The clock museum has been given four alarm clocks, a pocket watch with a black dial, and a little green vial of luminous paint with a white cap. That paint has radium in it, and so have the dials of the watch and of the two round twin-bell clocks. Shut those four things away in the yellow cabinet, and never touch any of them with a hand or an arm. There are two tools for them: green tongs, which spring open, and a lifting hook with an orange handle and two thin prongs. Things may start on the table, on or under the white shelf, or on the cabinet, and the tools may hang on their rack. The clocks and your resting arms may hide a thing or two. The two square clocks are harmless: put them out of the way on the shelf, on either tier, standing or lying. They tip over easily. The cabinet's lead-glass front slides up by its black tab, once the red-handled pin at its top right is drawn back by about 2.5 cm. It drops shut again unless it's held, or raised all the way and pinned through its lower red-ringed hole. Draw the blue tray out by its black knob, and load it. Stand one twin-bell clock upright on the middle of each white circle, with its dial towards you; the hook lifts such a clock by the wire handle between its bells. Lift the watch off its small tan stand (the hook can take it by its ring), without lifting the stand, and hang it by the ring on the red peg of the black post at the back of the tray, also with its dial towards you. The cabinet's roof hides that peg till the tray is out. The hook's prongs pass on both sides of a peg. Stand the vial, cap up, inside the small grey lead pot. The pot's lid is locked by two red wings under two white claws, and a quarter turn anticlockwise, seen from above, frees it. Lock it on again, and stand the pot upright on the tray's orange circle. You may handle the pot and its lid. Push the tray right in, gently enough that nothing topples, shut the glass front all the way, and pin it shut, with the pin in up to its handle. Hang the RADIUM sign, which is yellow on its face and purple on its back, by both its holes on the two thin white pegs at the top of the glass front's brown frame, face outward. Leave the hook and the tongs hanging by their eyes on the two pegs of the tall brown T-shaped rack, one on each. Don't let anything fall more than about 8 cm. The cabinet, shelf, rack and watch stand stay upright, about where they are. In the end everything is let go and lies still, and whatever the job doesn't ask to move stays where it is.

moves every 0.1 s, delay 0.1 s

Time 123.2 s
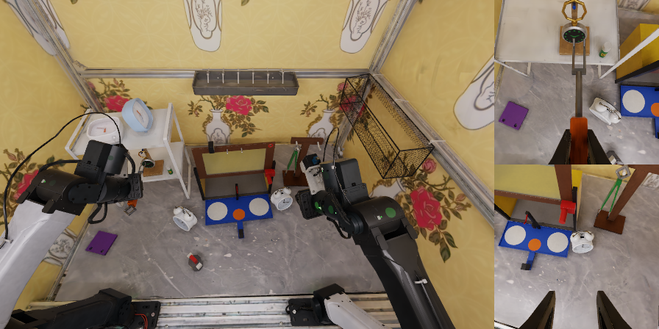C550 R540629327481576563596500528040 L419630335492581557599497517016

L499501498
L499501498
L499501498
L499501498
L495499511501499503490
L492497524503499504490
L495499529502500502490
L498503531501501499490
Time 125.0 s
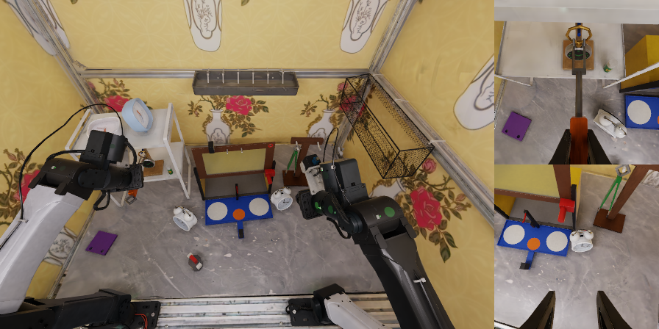C550 R540629327482576562596500528040 L416630344490581558599500517016

hold
L501500507
L503500515501501498490
L503501519
L502504520
L501504517
L501503515
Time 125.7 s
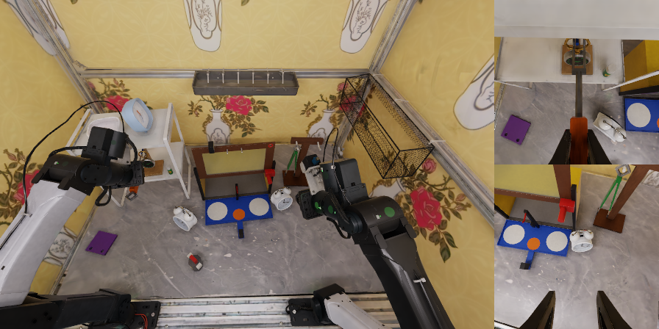C550 R540629327482576562596500528040 L416630347490581558599500517016

L502501512
L502501510
L501501504500500499490
L500500499500499500490
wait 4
L500501499498499499490
L502501499496498499490
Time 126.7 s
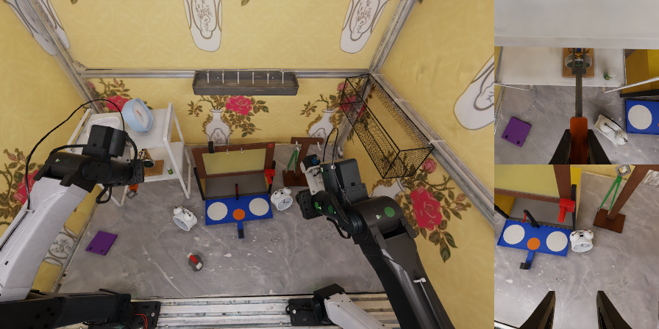C550 R540629327482576562596500528040 L415630348490581558599500517016

L501496499497498500490
L501493501
L501494502498499500490
L501493503499499500490
L502493503
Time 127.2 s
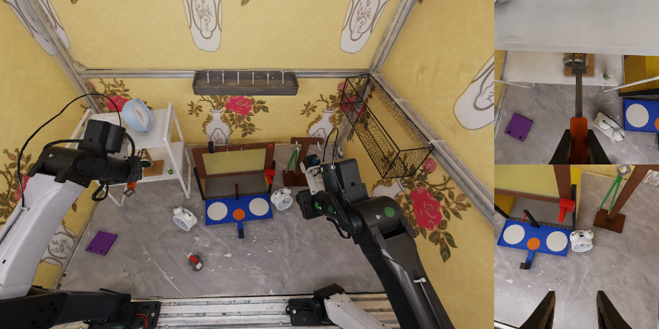C550 R540629327482576562596500528040 L415626347490582557598500518016

L503493504501500500490
L503497504
L503501504
L502501503
L501500501501501500490
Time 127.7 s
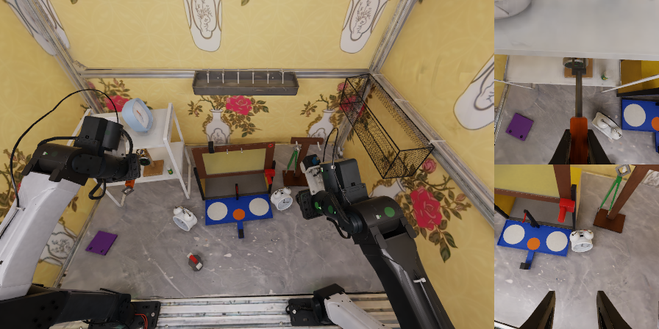C550 R540629327482576562596500528040 L415624347490581557598499518016

hold
L501499502
L501499502
L501499502
L501499502
L501499502
L501499502
L501499502
L501500502
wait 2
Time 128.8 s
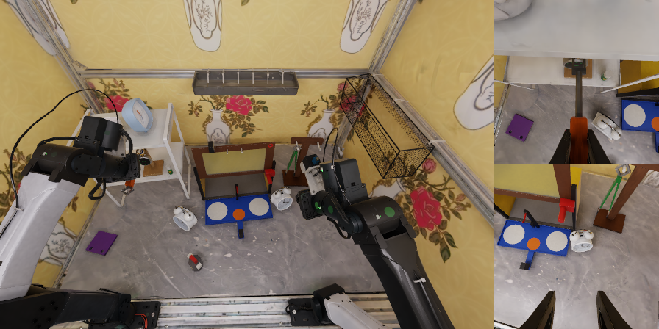C550 R540629327482576562596500528040 L415623347490581558598499518016

hold
hold
L500502495499500500490
L500502490499499500490
L500502485
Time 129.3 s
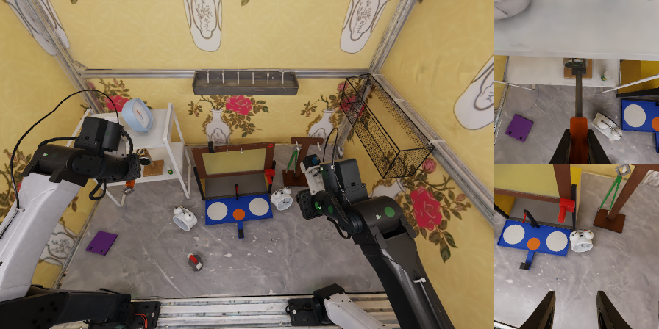C550 R540629327482576562596500528040 L415624347490581558598499518016

L501501483499498501490
L501501480498497501490
L500502478498497501490
L499504477497497501490
L499504477497498501490
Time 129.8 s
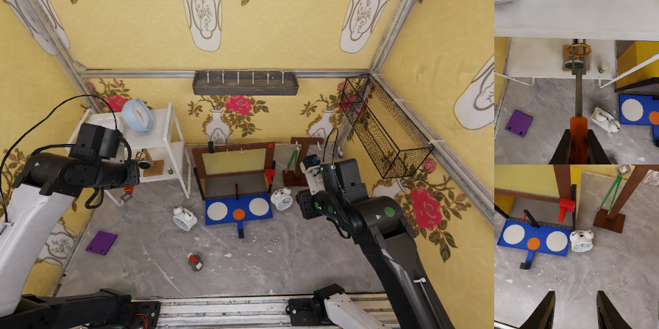C550 R540629327482576562596500528040 L417623341491580559599499517016

L499503482498498501490
L499504487498498501490
L498505492498498502490
L497505495497497502490
L498504498497498502490
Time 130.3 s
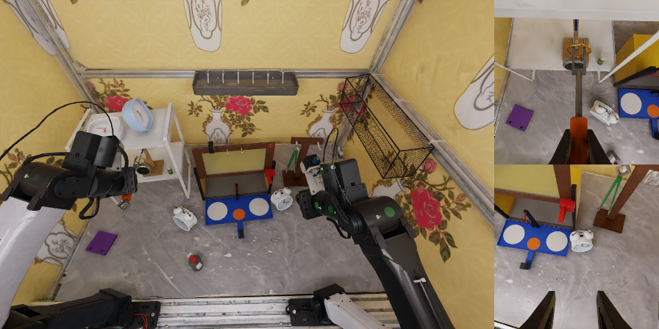C550 R540629327482576562596500528040 L418623336492580560599498516016

L498502500498499501490
L499502500
L499502500
L499502500
L499502500
L499502500
L499502500
L499502500
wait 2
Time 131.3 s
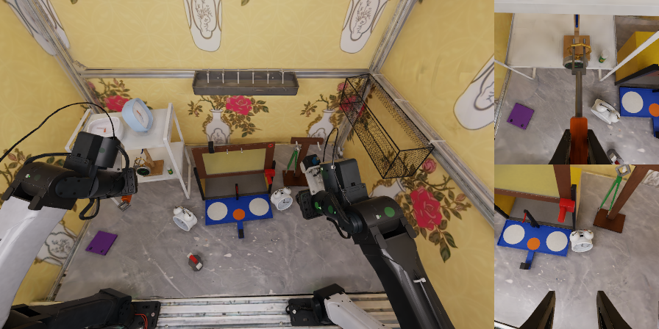C550 R540629327482576562596500528040 L418623335491581559599499516016

hold
L499499501
L499498501
L499498501
L499498501
hold
